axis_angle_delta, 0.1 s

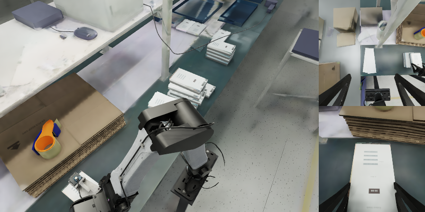R 245 -41 114, 64 4 -76, 3 -100 -3, 84. L 275 357 422, 50 -2 -87, -2 -100 1, 95. Camera -44 -4 834, 35 -53 -77, -82 -57 1

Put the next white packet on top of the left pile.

right position: 0.8 -0.4 -1.6; rotation: -0.49 -0.71 -0.51 6.3; gripper: 7.7
left position: 0.0 0.0 0.0; gripper: 9.5
